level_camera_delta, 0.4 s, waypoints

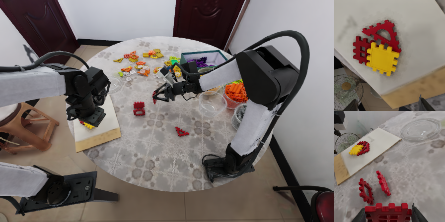R -15 470 432, -91 41 1, 16 32 93, 51. L -280 477 278, -26 96 10, 92 28 -28, 67. Camera 563, 6 81 58, 100 -8 0

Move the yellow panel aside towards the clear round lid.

R485516470535470525497 L474524522484519474499
